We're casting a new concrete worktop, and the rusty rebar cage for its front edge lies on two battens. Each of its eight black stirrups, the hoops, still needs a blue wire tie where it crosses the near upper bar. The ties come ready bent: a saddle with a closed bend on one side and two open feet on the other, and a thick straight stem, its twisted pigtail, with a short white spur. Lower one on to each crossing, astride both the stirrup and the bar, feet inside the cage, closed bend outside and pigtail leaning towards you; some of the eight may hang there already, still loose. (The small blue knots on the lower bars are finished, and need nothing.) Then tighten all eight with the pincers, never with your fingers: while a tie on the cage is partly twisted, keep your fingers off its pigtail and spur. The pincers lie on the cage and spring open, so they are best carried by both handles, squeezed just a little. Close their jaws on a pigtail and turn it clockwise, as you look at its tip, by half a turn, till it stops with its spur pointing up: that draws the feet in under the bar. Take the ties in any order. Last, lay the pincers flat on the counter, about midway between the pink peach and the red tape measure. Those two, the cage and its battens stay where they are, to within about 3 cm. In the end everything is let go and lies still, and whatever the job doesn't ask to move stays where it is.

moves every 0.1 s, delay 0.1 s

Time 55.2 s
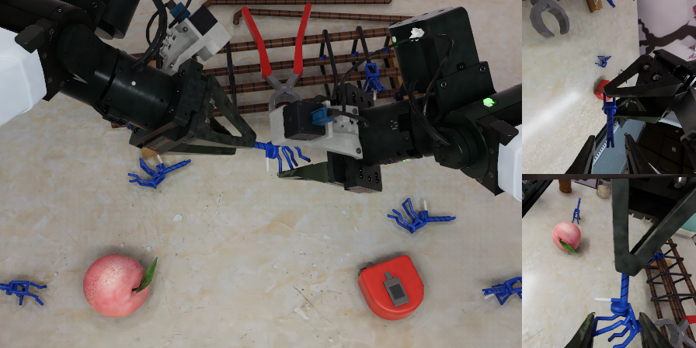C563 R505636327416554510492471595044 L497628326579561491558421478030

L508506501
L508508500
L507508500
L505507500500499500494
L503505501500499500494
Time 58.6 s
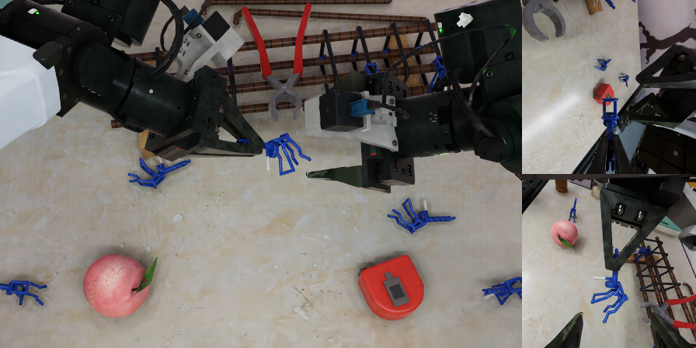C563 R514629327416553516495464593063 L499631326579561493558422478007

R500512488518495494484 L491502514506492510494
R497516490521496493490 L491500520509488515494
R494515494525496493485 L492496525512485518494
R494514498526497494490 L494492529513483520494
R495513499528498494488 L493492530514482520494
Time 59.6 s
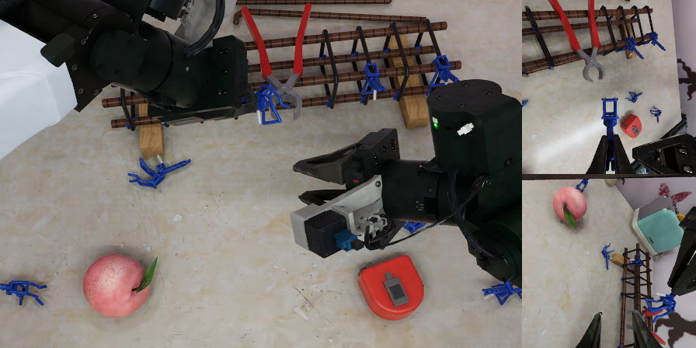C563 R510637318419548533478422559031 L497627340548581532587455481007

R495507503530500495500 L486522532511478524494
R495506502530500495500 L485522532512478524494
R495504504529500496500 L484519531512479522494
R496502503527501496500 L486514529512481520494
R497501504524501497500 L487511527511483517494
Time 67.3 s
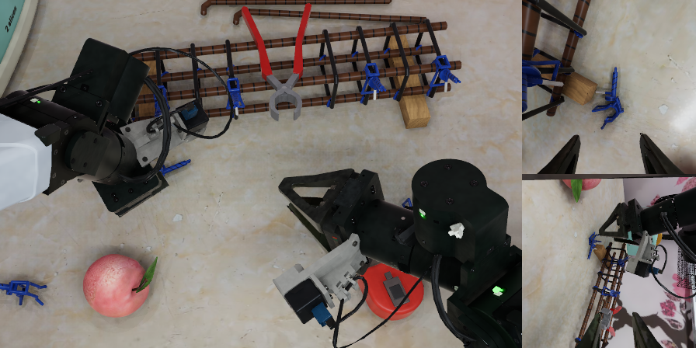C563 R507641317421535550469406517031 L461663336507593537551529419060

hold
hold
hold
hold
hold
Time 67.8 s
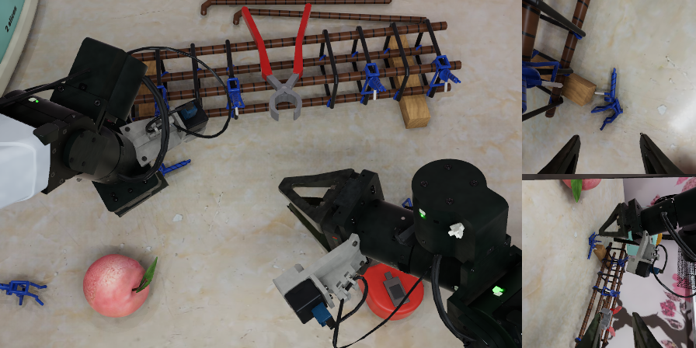C563 R507641317421535550469406517031 L462663336509593537551527418060

hold
hold
L497511504
L494523507
L495532509
L498535509
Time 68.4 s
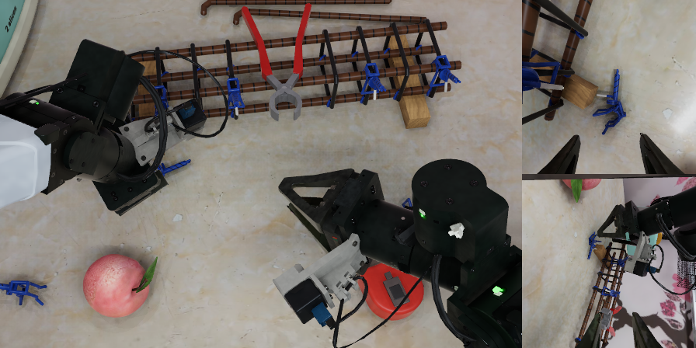C563 R507641317421535550469406517031 L460668338509593536552527419060

L502524510
L504515510
L503507507502500500491
L501504503501500500491
L500503500500500500495
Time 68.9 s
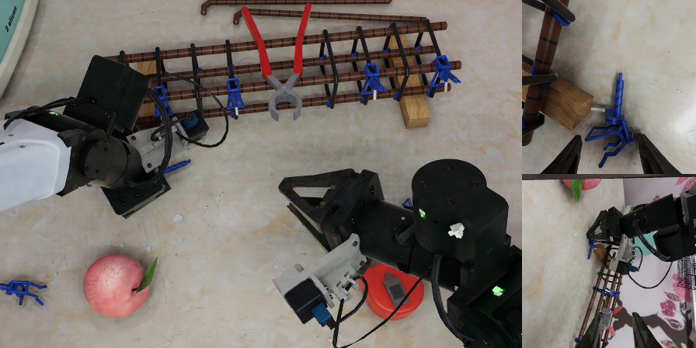C563 R507641317421535550469406517031 L461675341509593537552527419052

L500502500
L500502499
L500502499
L502502500
L505502502
L505502502
L504501502
L502501501
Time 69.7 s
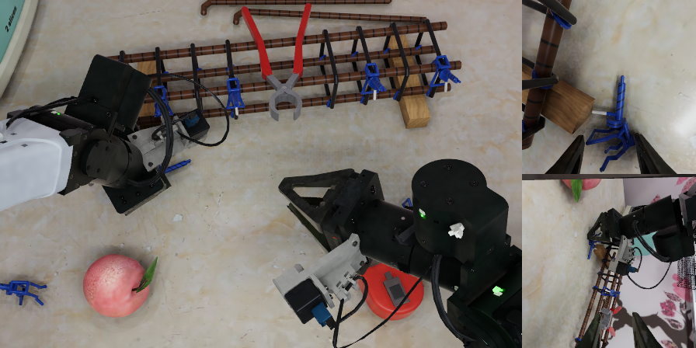C563 R507641317421535550469406518031 L461675341509592537552527419052

L502501500
L502501501
L502501501500500501477
L502501501500500501477
L501501500500500501483
L501501499500500501483
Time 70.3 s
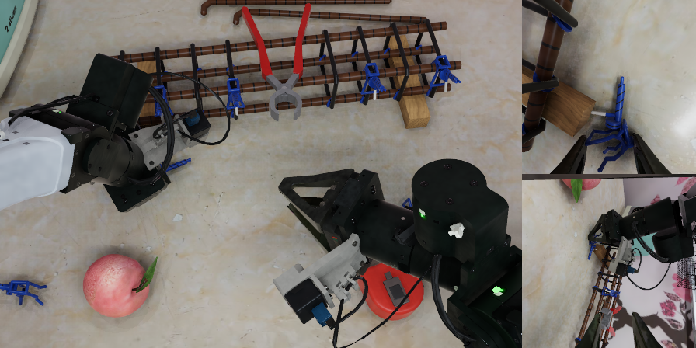C563 R507641317421535550469406518031 L461675342509592537551528419046

L501501499500500500483
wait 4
L500495497
L499490496
L499476492
L499463487
L508457483497505495490
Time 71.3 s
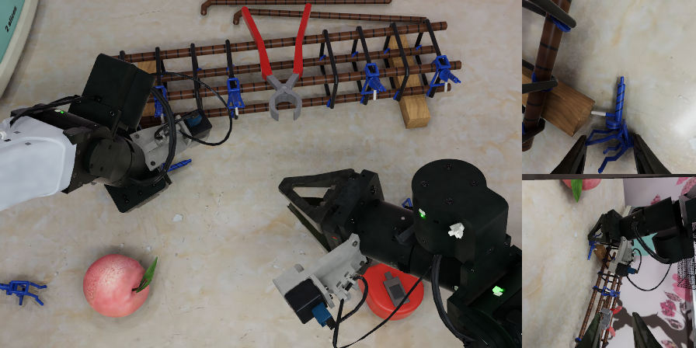C563 R507641317421535550469406518031 L461674339508593535551526418046

L517453485496510490490
L526458485494514485490
L531465480491518484490
L533468476490520482490
L535466476490521481490
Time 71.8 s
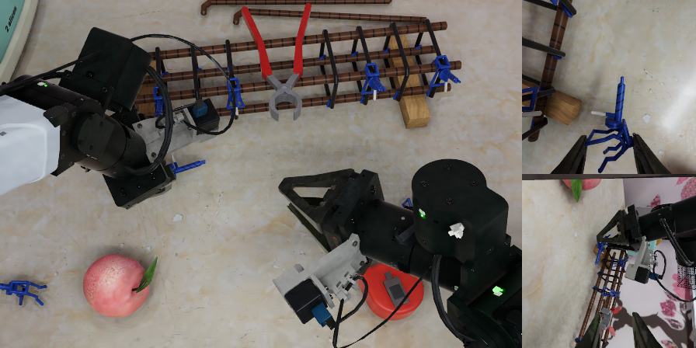C563 R507641317421535550469406518031 L470662334526594523541510409046

L536466476490521481490
L537467475490521480490
L527476479492516485490
L524481479491515486490
L521482480492514487490
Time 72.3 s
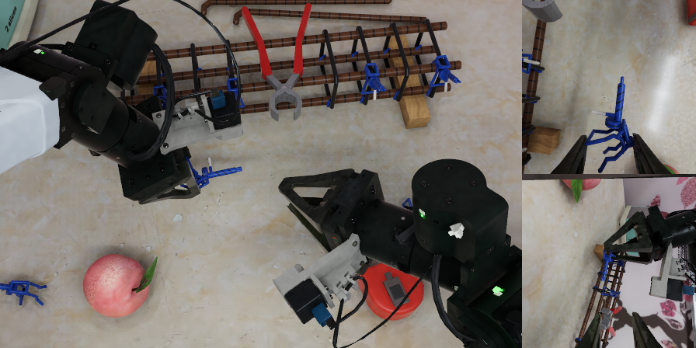C563 R507641317421535550469406518031 L480655329544590508525496403046

L523479483493514487490
L518480486495511489490
L516481487496510490490
L513483488496509491490
L512483489496508491490
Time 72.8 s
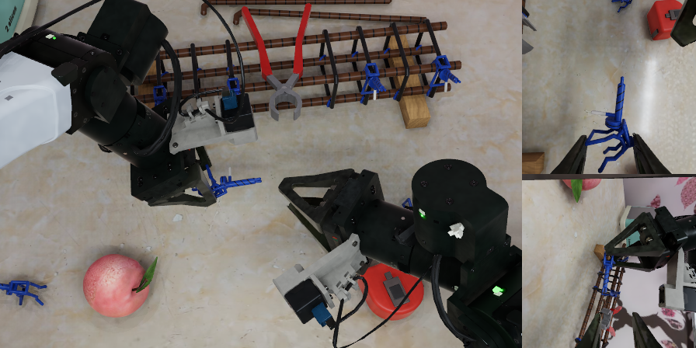C563 R507641317421535550469406518031 L485652325552585497514488402046

L512484490496508491490
L512483490497507491490
L512484490497507491490
L511483490497507492490
L510484492498506492490
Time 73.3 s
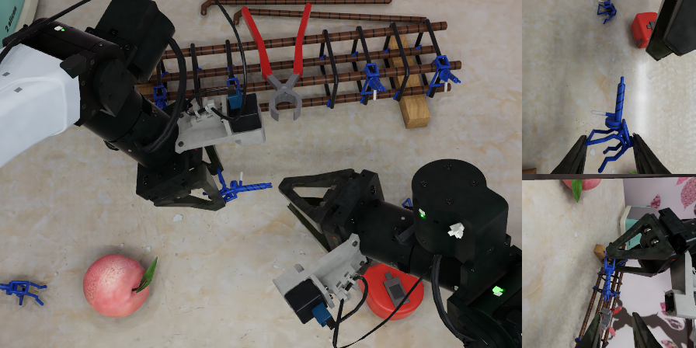C563 R507641317421535550469406518031 L489650323556582490507483402046

L507486493499505493490
L505487494499504494490
L504488495499503495490
L503488495499503496490
L503489496500502496490
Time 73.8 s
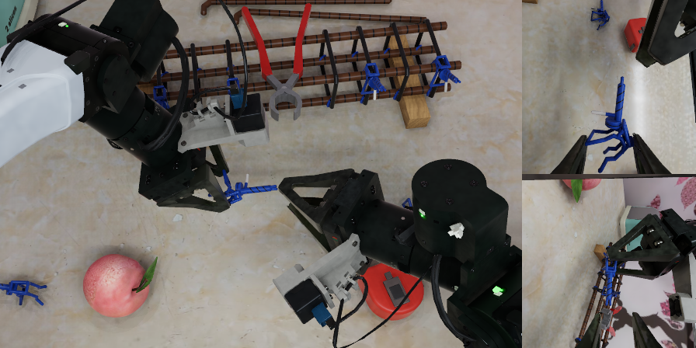C563 R507641317421535550469406518031 L490649322558581488504482402046

L503490497500502496490
L501493498500501497490
L501494499
L500495500
L499496501
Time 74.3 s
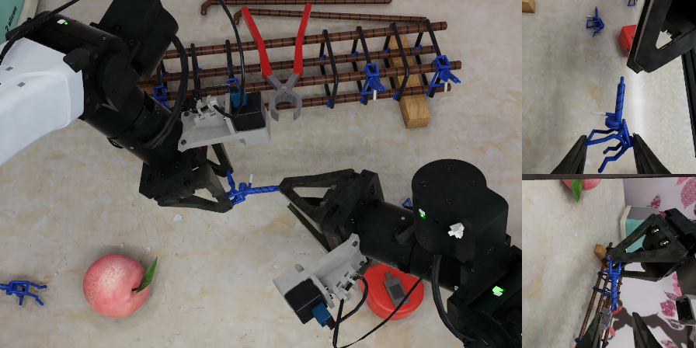C563 R507641317421535550469406518031 L491647321560578486501481402046

L499496501
L499496501
L499496501
L499497501
L500498501
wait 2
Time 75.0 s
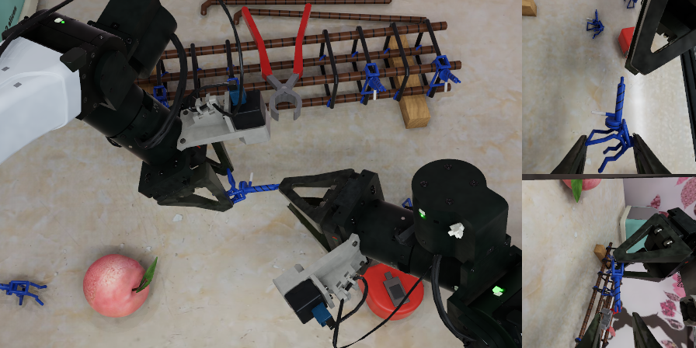C563 R507641317421535550469406518031 L491646321561578486501482402046

hold
R494501504493503500500
R488502507488506501500
R488500508489506501500
R490498511493505501500
R493499512497505501500
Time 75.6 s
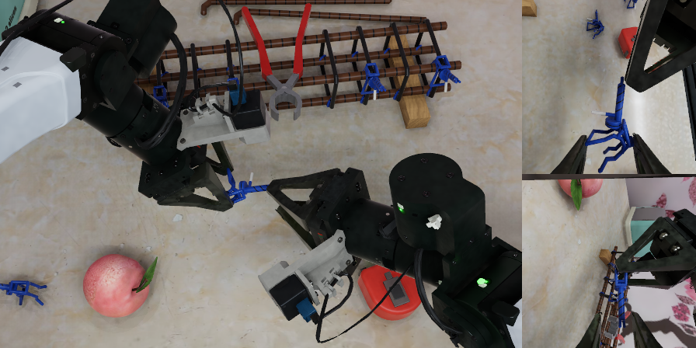C563 R504643318422540548470409528031 L491646321561578486501482402046

R492500512499503500500
R491498511
R490493512502502502500
R492491510503502502500
R492491510503502502500
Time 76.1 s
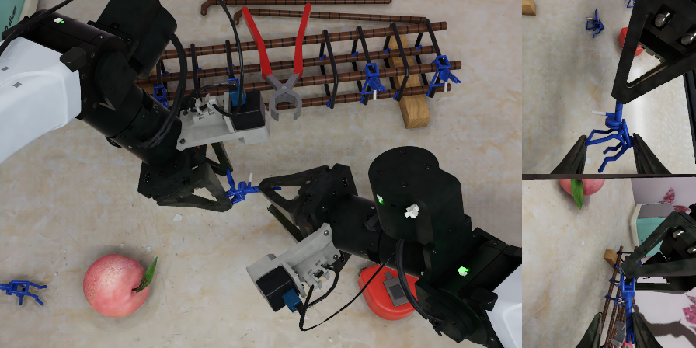C563 R501646319423544547469410532031 L491646321560579486501482402046

R492491510503502502500
R492492511503502502500
R494491510504502503493
R496490509504502503493
R497490507503502502500
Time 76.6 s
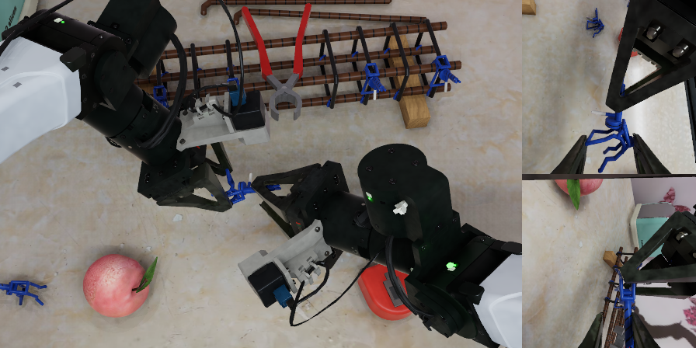C563 R499646321423543548469410531025 L491646321560579486501482402046

R498492506502502501500
R498492506502502501500
R498492506502502502500
R498492506502502501476
R499494504502501501476
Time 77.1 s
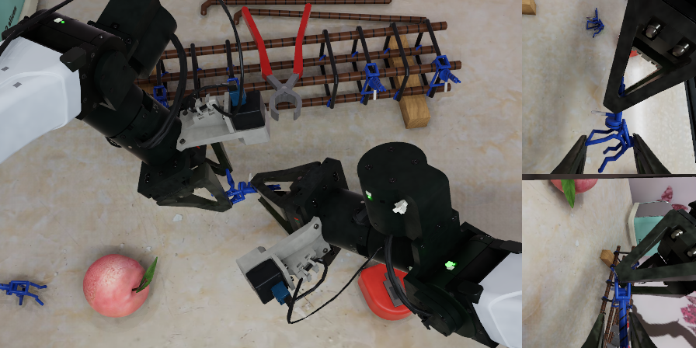C563 R499645322423541549471409530009 L491646321560579486501482402046

R500498502501501500491
R500500501500501500494
R500499501501500500494
R500500500500500500495
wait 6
L500500499500500500523
L500500499500500500523
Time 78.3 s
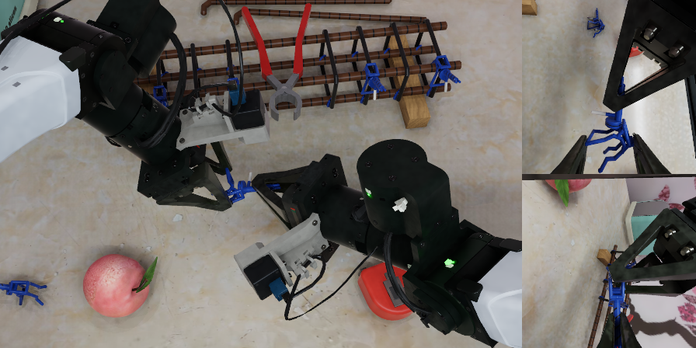C563 R499644322424541550471409530007 L491646321560579487501482402050

L500500499500500500518
hold
L498501500
L498501500
L496498500
L494495500
L483485501
L473475502
L467469503502501501500
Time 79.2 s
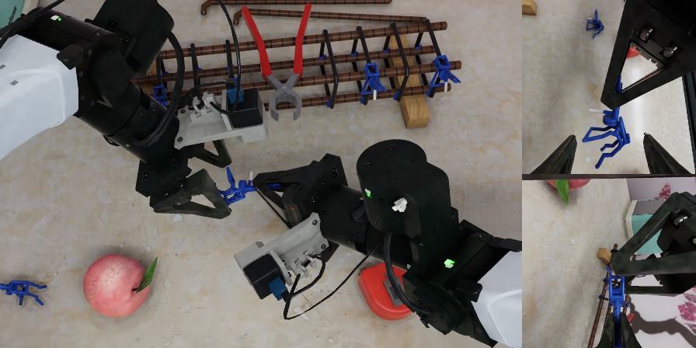C563 R499644322424541550471409530007 L488644322561578487502481402067

R502500501499501501495 L462480495502502504485
R504502502498503502495 L460495484502504506485
R506503503497504502495 L456508478501504509491
R506503503498504502495 L464512481500503509500
R508502505496507503495 L463515484501503510487
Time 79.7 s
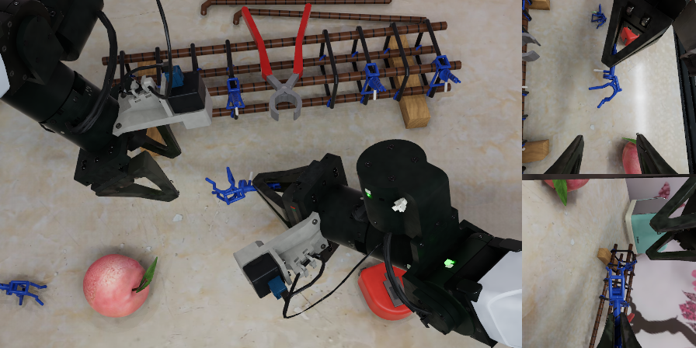C563 R499644322424541550472409532007 L474639320558581490503485401053

R510501508494511504495 L461516485502503510487
R512500510492514504495 L454519482502503511493
R511500509493512503495 L463514485502503509500
R511498510493513504495 L463514485503504510490
R511495511492514504495 L461515483502504510490
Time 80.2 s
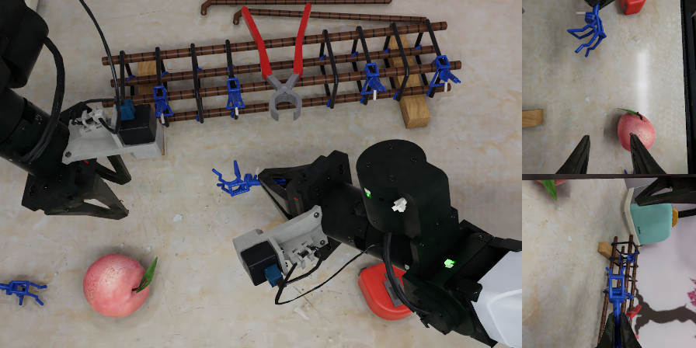C563 R501645324428542555479411541007 L461643316552585493503489401036

R511492513492515505495 L454518481502504511494
R509491511494512505495 L462514485501503510500
R509491510493513505495 L463514484501504510500
R511492510492514505495 L462515482501504510500
R511490511492515506495 L456518478501504511500
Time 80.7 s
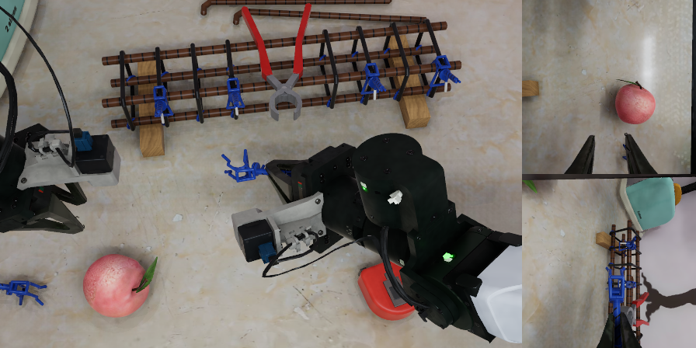C563 R503645328434545560490415552007 L448647312545589496504494400031

R509490509494512505495 L463514483501504509500
R510491509494513505495 L464514483501505509500
R510491509493514505495 L462515483501505510500
R511490511492515505495 L455518479500504511500
R509490509494512505495 L464514483500504509500
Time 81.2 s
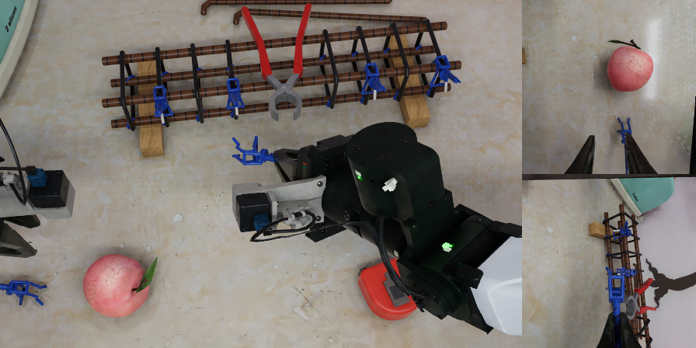C563 R505643331441548565502420560007 L433652306537593500505498400031

R510491508494513505495 L464514484500505509500
R511493508493514505495 L462515483501506510500
R512492510492515505495 L457517479501505511500
R509492508494512504495 L465513482500505509500
R511493510491515505495 L479509487499505507500
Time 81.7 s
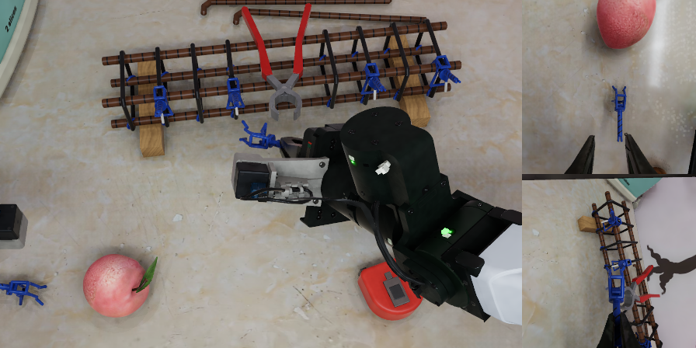C563 R506640334447550569515426565007 L419656302529596504505503400031

R514495512489518506495 L491506492497505504500
R515494515486522507495 L496505492496504503500
R517496516485523507495 L497504492496503502500
R519501516483524506495 L497504492496502502500
R521504515482525506495 L497504492496502502500
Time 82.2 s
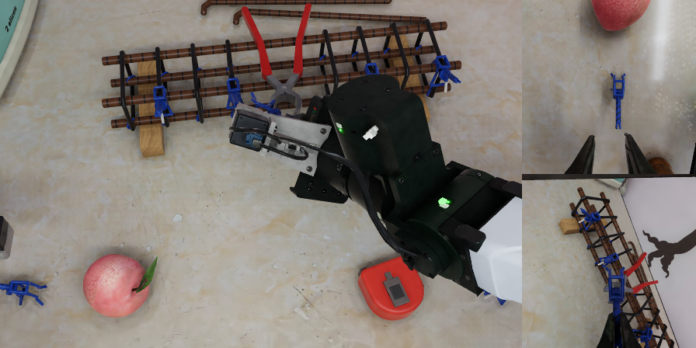C563 R507635338456555571535437570007 L417657302527596504501504400031

R523505515482526506495 L498504492496502502500
R523504515482526506495 L499504493496501501500
R523505514482526506495 L500503494497500500500
R523505514482526506495 L501502496
R524507513482526506495 L501501497
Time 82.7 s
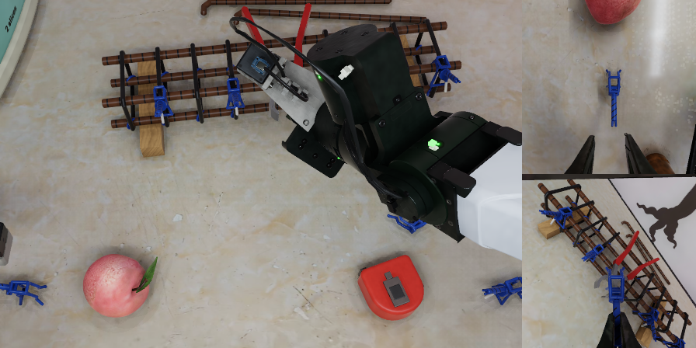C563 R511633344469565570559456567007 L416658300525597502500502400031

R525508512482525505495 L501501498
R525510512482525505495
R524510511482525505495
R523511510482525505495
R523512509482525505495
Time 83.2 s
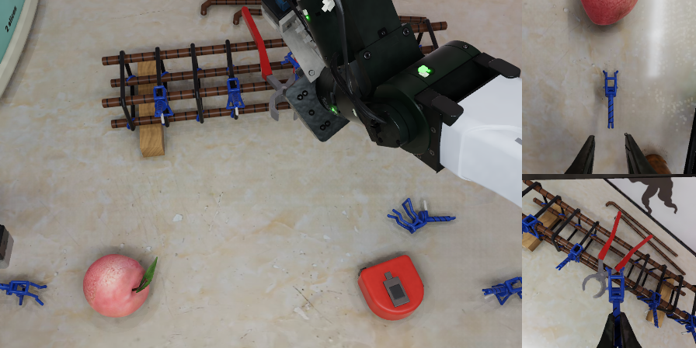C563 R515632352481576562581477553007 L417658299525597501500501400031

R523514509482525505495
R523515508482525505495
R522516507482523505495
R520515504483520505495
R518514501485517504495
